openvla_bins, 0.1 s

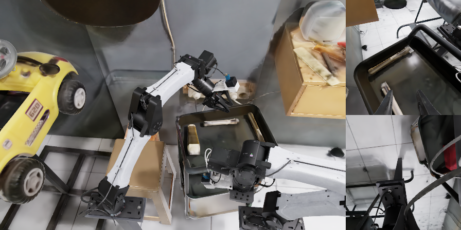R 205 247 767, 8 59 80, 20 -80 57, 3. L 211 -32 927, 76 63 19, -45 71 -54, 35. Camera 887, -6 -61 -79

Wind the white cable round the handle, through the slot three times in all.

128 130 129 127 124 122 0 128 128 128 128 128 128 93
